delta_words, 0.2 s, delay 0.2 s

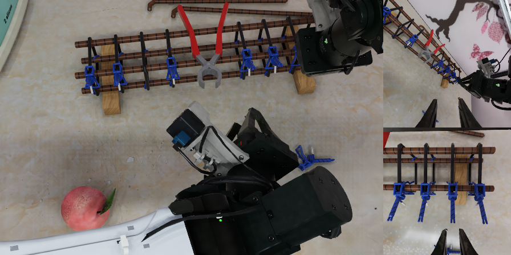R 199 570 423, -6 92 39, 99 0 16, 18. L 69 500 268, 3 33 94, 61 -76 24, 29. Camera 710, -1 88 47, 100 1 0

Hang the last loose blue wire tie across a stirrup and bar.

R right 4 down 2 near 32 tipaway 2 ccw 20 tipright 1 open 46 L tipaway 0 open 1
